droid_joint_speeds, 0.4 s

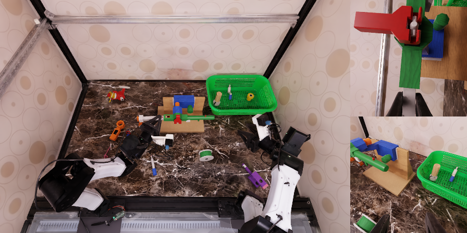R joints -26 53 44 -34 -58 -39, 273 -305 235, 77 53 -36, 56 -83 -2, 43. L joints -41 87 25 65 -10 89, 338 59 206, 86 -50 6, 4 -6 -100, 14. Camera -89 -15 912, 53 0 -85, 0 -100 0

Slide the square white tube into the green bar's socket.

[0.00, 0.00, 0.00, 0.00, 0.00, 0.00, 0.52, 0.00, -0.01, 0.00, -0.02, -0.01, 0.01, 1.00]
